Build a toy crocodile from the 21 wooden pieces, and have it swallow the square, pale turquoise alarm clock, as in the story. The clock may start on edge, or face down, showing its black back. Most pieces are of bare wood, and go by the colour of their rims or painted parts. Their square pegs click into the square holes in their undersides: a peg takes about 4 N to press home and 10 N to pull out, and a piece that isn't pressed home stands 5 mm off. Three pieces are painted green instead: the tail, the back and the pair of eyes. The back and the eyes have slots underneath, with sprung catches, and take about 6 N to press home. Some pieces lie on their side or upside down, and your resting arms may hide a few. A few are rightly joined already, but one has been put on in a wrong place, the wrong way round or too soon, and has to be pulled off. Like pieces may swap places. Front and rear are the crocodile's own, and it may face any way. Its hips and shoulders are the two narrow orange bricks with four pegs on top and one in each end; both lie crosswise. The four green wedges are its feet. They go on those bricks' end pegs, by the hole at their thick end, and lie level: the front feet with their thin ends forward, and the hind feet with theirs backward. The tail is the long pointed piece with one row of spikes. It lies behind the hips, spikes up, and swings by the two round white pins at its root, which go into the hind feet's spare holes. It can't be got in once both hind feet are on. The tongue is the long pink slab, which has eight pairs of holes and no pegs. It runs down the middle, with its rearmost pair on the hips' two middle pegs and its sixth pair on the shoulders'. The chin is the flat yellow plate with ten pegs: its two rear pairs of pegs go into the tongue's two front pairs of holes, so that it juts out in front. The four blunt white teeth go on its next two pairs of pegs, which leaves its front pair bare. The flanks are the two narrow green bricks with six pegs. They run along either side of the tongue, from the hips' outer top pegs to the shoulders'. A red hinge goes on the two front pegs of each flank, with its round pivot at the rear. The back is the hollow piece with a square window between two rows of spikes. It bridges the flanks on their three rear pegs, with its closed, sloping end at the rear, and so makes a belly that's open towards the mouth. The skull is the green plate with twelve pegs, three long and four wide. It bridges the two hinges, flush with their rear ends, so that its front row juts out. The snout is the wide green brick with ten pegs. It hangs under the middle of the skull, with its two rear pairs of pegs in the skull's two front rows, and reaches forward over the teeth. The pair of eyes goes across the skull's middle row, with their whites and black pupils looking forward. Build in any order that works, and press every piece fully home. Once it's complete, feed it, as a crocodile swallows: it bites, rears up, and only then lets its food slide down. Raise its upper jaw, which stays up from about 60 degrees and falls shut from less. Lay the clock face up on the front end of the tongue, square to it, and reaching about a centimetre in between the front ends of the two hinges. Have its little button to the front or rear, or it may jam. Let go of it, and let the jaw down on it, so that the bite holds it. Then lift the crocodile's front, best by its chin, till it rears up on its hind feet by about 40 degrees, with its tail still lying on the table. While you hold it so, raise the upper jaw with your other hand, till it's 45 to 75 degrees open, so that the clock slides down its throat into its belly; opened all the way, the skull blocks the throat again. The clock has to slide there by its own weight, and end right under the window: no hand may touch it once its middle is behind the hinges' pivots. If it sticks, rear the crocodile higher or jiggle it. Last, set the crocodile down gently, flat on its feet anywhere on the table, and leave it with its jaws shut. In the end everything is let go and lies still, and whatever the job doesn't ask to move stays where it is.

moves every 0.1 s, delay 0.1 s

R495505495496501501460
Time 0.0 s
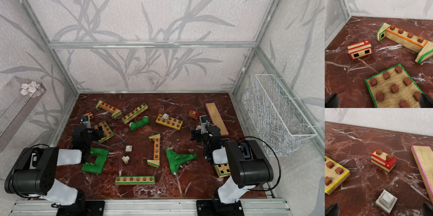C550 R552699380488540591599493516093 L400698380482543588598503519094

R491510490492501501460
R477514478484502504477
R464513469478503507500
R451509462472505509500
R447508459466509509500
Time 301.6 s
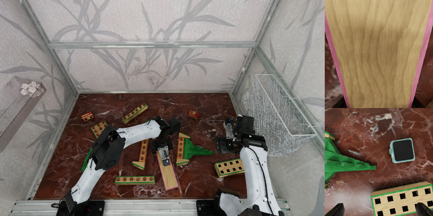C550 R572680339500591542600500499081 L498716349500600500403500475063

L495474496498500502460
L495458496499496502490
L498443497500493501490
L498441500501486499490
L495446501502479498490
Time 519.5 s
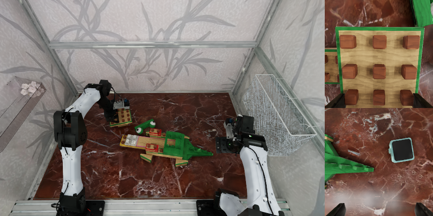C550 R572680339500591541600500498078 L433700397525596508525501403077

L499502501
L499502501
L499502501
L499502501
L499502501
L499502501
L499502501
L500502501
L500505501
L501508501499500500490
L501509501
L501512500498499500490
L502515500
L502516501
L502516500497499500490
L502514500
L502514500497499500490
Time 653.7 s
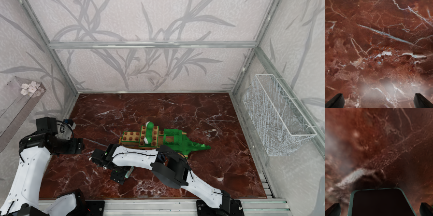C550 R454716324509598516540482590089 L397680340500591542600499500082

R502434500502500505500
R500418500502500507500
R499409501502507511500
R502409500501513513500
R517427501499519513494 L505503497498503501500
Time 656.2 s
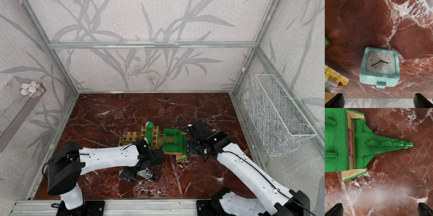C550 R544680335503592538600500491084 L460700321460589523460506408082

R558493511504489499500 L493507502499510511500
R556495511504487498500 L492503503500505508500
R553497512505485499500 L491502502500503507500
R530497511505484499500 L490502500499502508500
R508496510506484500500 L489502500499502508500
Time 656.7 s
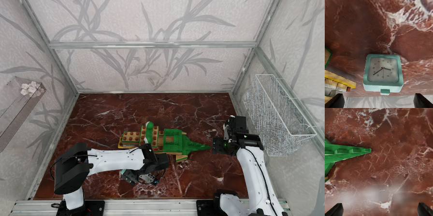C550 R572681337506593536599499486084 L461702321459587527452504412082

R492493510507485500500 L489501499499502508500
R493492508507490500500 L489501499499502508500
R495492507506493500500 L489501499499502507500
R496492506506495500500 L490500499499501506500
R497493505505497500500 L493499498499501504500
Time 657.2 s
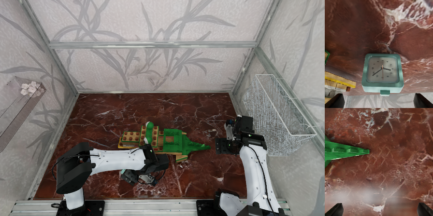C550 R573682338502592538600500496084 L460703321456585527450502413082

R498494503504498500500 L496498499
R499497502 L498499499
hold
hold
hold
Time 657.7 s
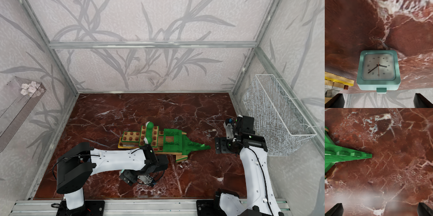C550 R572680339501591542600500499084 L459703321453584527450500414082

hold
L499504501
L498508503
L496515505
L497521508
L499518509501500496500
L502518510501500496500
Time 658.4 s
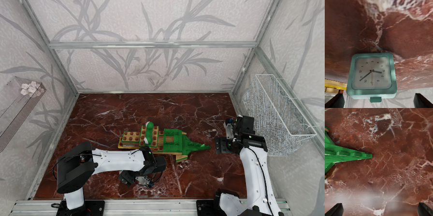C550 R572680339501591542600500499084 L455707320451583526449497414082

L504516509502500495500
L504516509502500496500
L504513507502500496500
L505512507502500496500
L505511507502500496500
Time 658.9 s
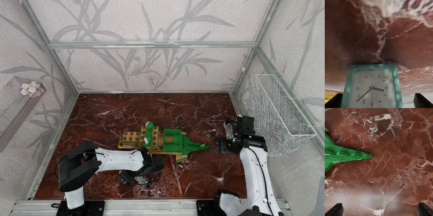C550 R572680339501591542600500499084 L454712322452584526449498414082

L503511507501500497500
L503510506
L503509506501500497500
L504508505502500497500
L504507505502499497500
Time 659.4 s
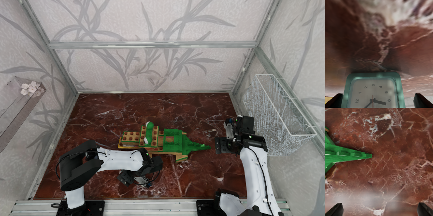C550 R572680339501591542600500499084 L453714323453584526449498414082

L505506505502499497500
L505505504
L504503504
L504503504
L504503504
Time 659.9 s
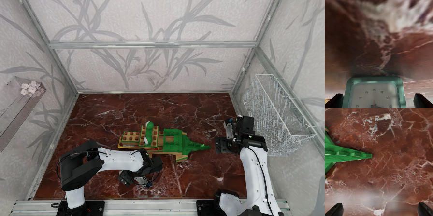C550 R572680339501591542600500499084 L453715323453584527448498414082

L504502504501499498460
L503501503501499498460
L502500502501500499460
L502500502501500499460
L502500502501500499460
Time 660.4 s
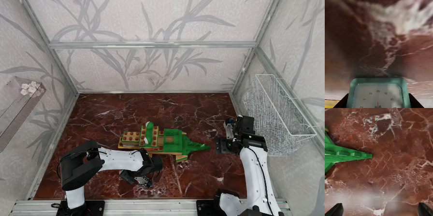C550 R572680339501591542600500499084 L453716323454584527449499414060

L502500502501500499460
L502500502
L502500502
L502500502
L502500502
L502500501
L502500501
L502500501
L502500501
L502500501
L501496500499499500490
L499492499
L498482498497499500490
L496472496495498501490
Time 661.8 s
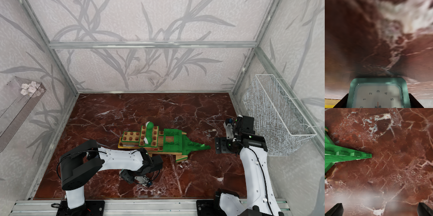C550 R572680339501591542600500499084 L454716324454584527449500414060

L491463499488494498490
L484458500481490496490
L479458502477487494490
L478461500474488493490
R495496499499499500500 L480465495473490490490
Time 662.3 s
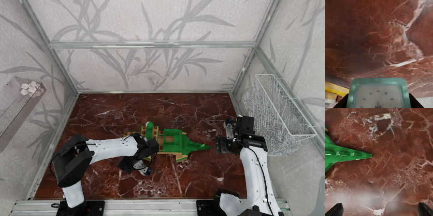C550 R572680339501591542600500499084 L452706331458590512461494408060

R491492498498498500500 L482466493473491488490
R478479501498493500500 L484467492475491485490
R470464506499490499500 L488466492476491483490
R452462513501485499500 L490468492478491480490
R441469515501482499500 L491469492479491478490
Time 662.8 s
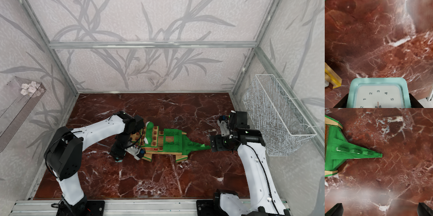C550 R566676340497592539600500507084 L445699337471595486475479406060

R431485513499480500500 L492473493481491477490
R430492514499479500500 L494475494483491475490
R429495516499478500500 L496478496486491474490
R428493518501476500500 L497480498487491473490
R427491520502474501500 L497483501489491472490
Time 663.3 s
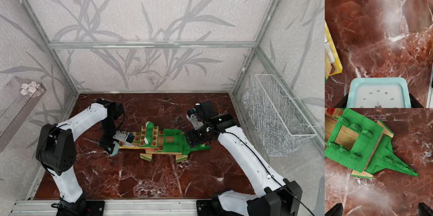C550 R533670345484593532590500544084 L437692343502595469486470406060

R426491520502473502500 L498484503491491471490
R425491519502470501500 L499487504494491470490
R423492517501468501500 L500487506496490469490
R422493515501466502500 L501486509499490469490
R424494512499466501500 L501488511501489469490
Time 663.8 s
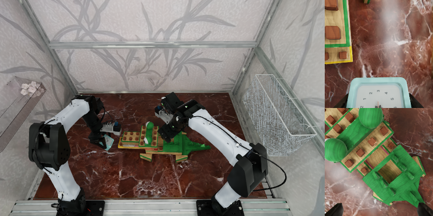C550 R503670353476594524568499573084 L430691349533589469493470405060

R425499510499466501500 L501488514504489469490
R425504510499466501500 L500488515506488470490
R431521507499467500500 L499489516508488470490
R437534506499468500500 L498489518510488471490
R447543504499472499500 L496490518511488473490
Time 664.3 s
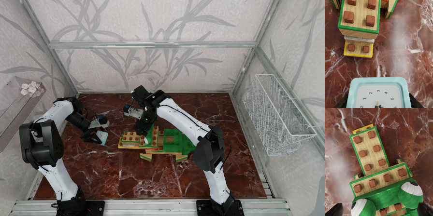C550 R472673360468594513535499593084 L422690356560578485503479402060

R451544504499475500500 L494491519512488475490
R462537503500480501500 L495499518512488476490
R470531501500484502500 L497508519513488477490
R481521499500489502500 L503505514510492481490
R484513501500493503500 L508497510508495486490
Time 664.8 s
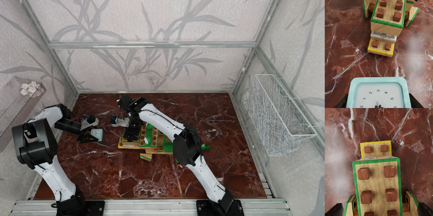C550 R458691362470595504513500599084 L415694363576565505515489402060

R488505501500495504500 L511488508506498489490
R490501501500496504500 L512486504504499490490
R492500500500496504500 L512486501502499491490
R493500500500497503500 L512486500501499491490
R493501499499497503500 L510487499501499492490
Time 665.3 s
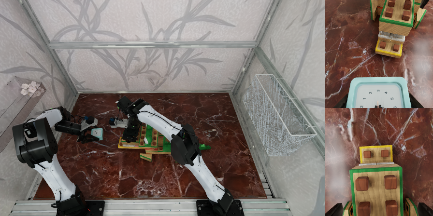C550 R456693363469595504510499599084 L415696365578561510517494402060

R494501499499497502500 L508489498500499493490
R495501499499497502500 L506492497499499495490
R496502499 L504494497
R498501499 L502496498
L501497499
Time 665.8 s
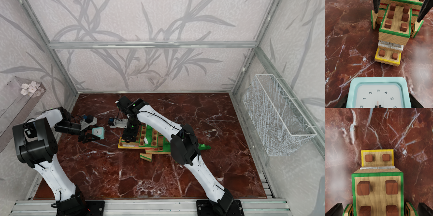C550 R454693363466594502508500600084 L417693365582556511518493402060

hold
hold
hold
hold
hold
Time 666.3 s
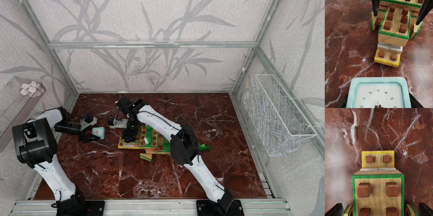C550 R454693363466594502507500600084 L417693365582555511518493402060

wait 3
R499505499
R497509499
R494517499
R491526499
R491530499500500499500
R491530500
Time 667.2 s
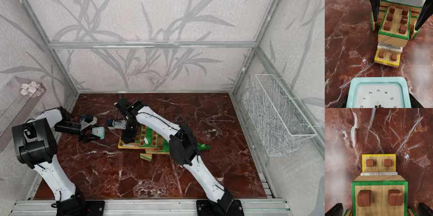C550 R452696362466594502506500600084 L417692365582556511518493402060

R493522501
R495515503
R498510503
R499508502
R501508501
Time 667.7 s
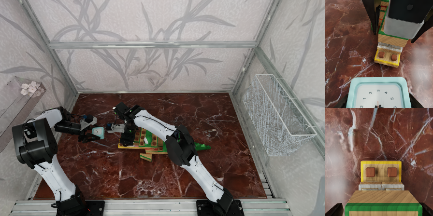C550 R449702362465594502505500600084 L417692365582556511518493402060

R502507501
R502507500499501499495
R502507500499501499495
R502507500499501499495
R502505501500501499495
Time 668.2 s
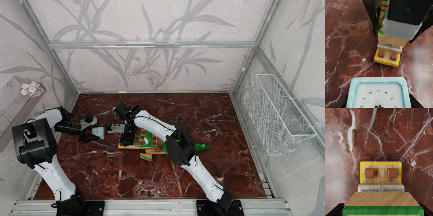C550 R449703362466594502505500600079 L417692365582556511518493402060

R501502501500501499495
R500500502500501500495
R500499502501500500495
R500498502501500500495
R500497502501500500495
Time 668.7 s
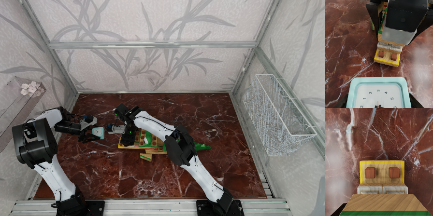C550 R450704362466594501506501600070 L417692365582556511518493402060

R500497502501500500495
R500497501501500500495
R500497500500500501495
R500497499500500501495
R500497498499500501495
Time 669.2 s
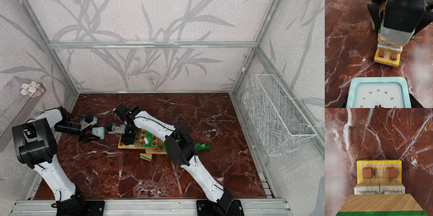C550 R450704362467594502506500600063 L417692365582556511518493402060

R500497498499499501495
R500497498499500501508
R499494498500499502500
R499492498500499504500
R499484498500499510500
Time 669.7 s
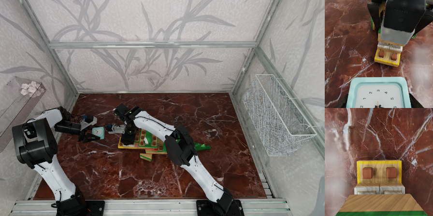C550 R450704362467594502506500600063 L417692365582556511518493402060

R498475498500499515500
R497465497500499521500
R498454498501499525500
R500445499501500528500
R502441500501500529500
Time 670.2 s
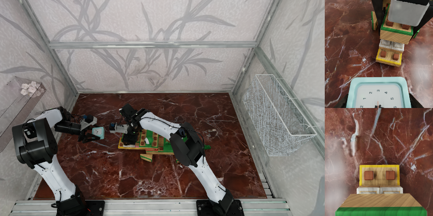C550 R450701361451587502504500600063 L417692365582556511518493402060

R505442502501501529500
R508444503502501529500
R512446503502501529500
R514448504501501529500
R517450504501501528500
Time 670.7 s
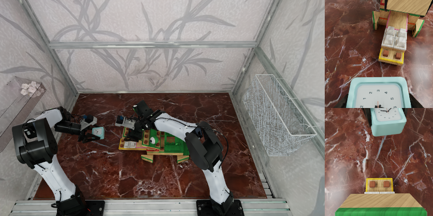C550 R452686360425566502503500600063 L417692365582556511518493402060

R519453504502501528500
R522455504502502527500
R525458504502502527500
R527461504502502527500
R528464503502501527500
